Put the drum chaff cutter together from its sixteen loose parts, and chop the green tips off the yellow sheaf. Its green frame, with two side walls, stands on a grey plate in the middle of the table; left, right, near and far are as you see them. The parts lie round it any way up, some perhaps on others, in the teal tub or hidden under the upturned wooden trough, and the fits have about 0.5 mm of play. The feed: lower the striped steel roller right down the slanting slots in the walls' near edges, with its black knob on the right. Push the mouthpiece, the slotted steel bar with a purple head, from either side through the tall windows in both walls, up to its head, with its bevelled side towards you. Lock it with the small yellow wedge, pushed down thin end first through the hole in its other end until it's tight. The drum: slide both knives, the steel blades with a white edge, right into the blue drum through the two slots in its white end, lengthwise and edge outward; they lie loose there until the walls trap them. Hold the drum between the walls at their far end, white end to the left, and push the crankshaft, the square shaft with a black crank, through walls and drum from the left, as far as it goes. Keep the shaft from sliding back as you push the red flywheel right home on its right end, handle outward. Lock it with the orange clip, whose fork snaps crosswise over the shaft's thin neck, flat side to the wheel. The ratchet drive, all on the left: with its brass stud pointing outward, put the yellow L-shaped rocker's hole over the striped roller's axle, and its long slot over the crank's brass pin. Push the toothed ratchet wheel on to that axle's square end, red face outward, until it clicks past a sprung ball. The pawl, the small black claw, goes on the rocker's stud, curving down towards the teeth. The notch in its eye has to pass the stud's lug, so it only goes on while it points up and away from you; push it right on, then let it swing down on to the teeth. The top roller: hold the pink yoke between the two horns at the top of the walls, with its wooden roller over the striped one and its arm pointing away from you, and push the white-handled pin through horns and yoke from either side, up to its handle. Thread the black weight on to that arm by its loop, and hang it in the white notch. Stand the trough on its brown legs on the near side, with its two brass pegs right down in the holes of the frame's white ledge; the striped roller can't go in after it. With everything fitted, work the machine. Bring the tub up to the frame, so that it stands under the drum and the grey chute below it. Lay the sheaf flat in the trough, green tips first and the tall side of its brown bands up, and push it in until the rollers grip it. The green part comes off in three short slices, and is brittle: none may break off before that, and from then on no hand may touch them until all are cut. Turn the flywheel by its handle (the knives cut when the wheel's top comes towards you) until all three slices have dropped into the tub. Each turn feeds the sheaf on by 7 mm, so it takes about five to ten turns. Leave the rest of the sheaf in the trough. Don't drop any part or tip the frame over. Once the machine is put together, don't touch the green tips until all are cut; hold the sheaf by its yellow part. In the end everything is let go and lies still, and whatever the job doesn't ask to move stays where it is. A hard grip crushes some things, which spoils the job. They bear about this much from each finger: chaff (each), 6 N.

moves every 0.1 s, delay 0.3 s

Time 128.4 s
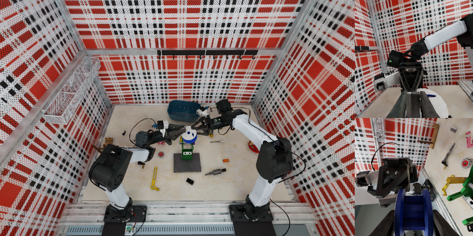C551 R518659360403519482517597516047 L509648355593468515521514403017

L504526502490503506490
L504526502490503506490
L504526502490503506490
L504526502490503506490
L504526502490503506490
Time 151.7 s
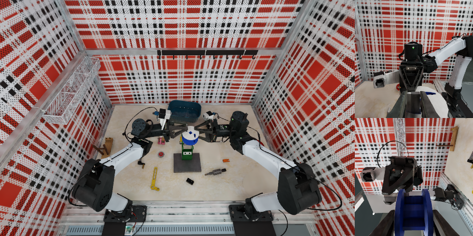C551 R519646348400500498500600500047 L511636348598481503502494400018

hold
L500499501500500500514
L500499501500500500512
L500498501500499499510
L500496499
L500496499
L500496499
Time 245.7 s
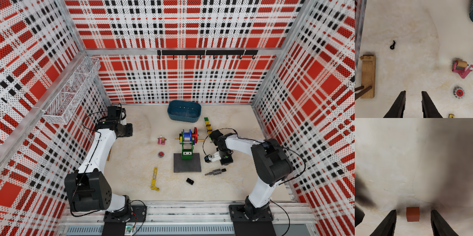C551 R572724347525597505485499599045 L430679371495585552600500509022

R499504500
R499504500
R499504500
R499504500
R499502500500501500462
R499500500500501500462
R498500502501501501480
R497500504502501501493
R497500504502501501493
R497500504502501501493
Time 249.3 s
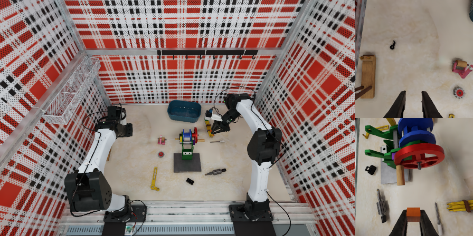C551 R546682373435574482506528596015 L430679371495585552600500509022

R463480518486511538490
R466489515487510536490
R476500505491507526490
R485505499496504517490
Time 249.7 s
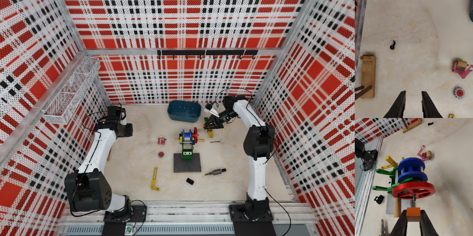C551 R535679380412544483504542591015 L430679371495585552600500509022

R489496496502501511490
R491487495506500509490
R492479496506499507490
R493476496506499506490
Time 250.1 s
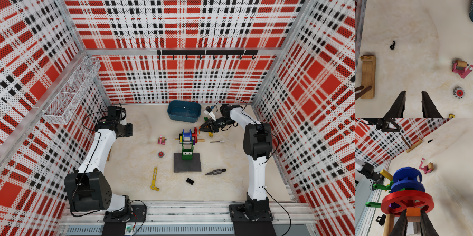C551 R532688380405528486503554584015 L430679371495585552600500509022

R493474498505499505490
R494475497504499505490
R494475496503499505490
R494475495503499505490
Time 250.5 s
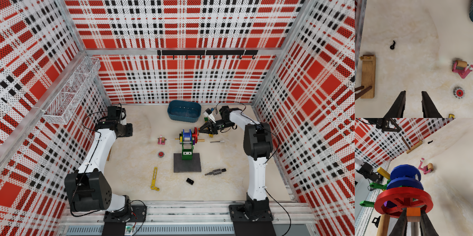C551 R531689380404526487502552585015 L430679371495585552600500509022

R495478496503499504490
R497485497501500503490
R499495499
R500503500
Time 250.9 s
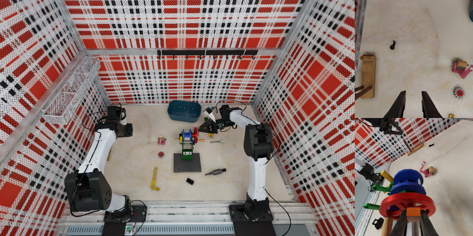C551 R530684379404523487500549587015 L430679371495585552600500509022

R500505500
R500505500
R500504501
R500503500
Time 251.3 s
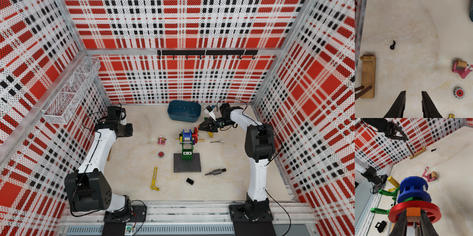C551 R530682379403522487499549587015 L430679371495585552600500509022

R500503500
R500503500
R500502500
hold
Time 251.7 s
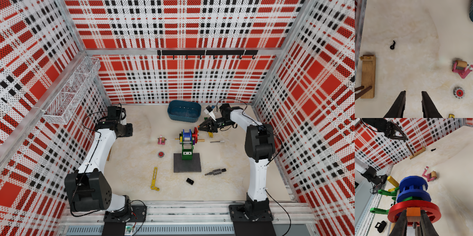C551 R530682379403522487499550587015 L430679371495585552600500509022

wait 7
R499504499500499499490
R499507498501498498490
R499507498
R498509498
R497512499
R498512499
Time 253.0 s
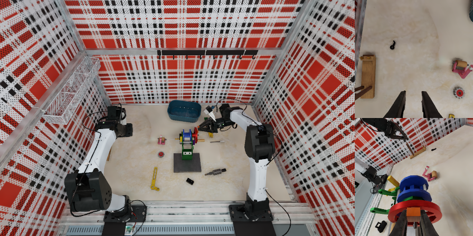C551 R529683378403522486499549587015 L430679371495585552600500509022

R499510500
R500507501
R501505502
R501505502
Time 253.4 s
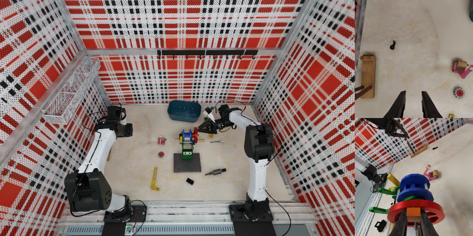C551 R529684377404522485498549587015 L430679371495585552600500509022

R501505501
R501505501
R501504501
R500504501
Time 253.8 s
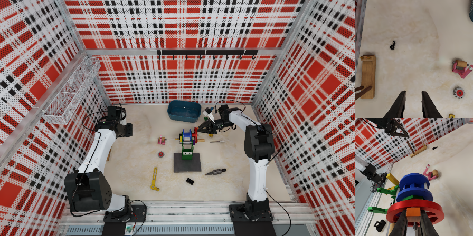C551 R529684377404523486498549587015 L430679371495585552600500509022

R500503501
R500502501
hold
hold
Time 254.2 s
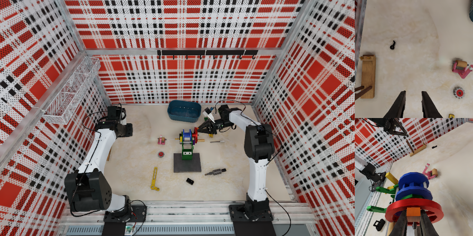C551 R529685378404523486499548588015 L430679371495585552600500509022

hold
hold
hold
R500501499500499500490
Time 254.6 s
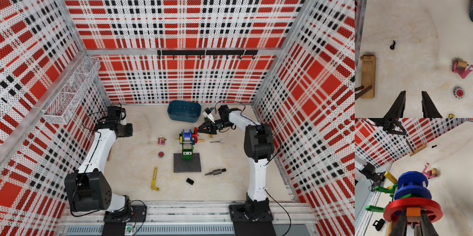C551 R529686378404523485499549587015 L430679371495585552600500509022

R500503498
R500505497
R500504496
R500506495
R500508494
R500509495502499499490
R500510495502499497490
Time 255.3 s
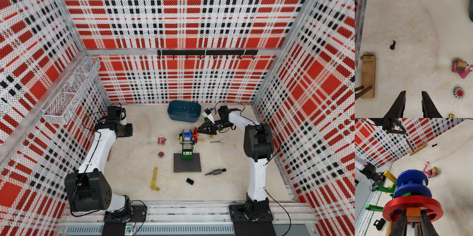C551 R529687377404523485499551586015 L430679371495585552600500509022

R500509496501499497490
R500509497501499497490
R500512496501499496490
R500514495500499495490
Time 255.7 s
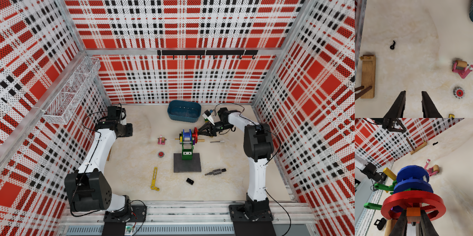C551 R529689376404523484498552585015 L430679371495585552600500509022

R500517494499499494490
R500518494499499494490
R500520493498499493490
R500522492497499492490
R500524491497498491490
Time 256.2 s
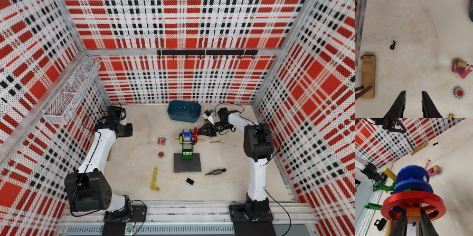C551 R529689376404522485498552585015 L430679371495585552600500509022

R500500500500500500490
hold
hold
hold
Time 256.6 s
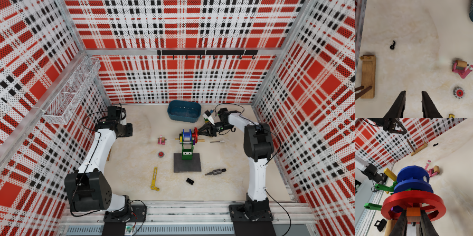C551 R529689376403521485498553585017 L430679371495585552600500509022

R500502500500500499520
R500502500500500499520
R500502500500500499516
hold
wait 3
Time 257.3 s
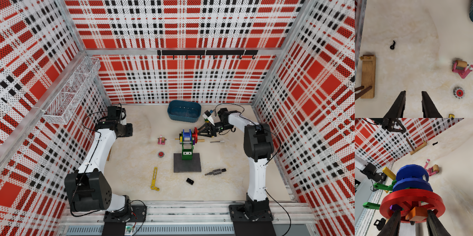C551 R529689376404522485499552585034 L430679371495585552600500509022

hold
R507497501
R515495503
R530492498503499498500
R543489491506497495500
R555492470513493486506
R559496451519487478506
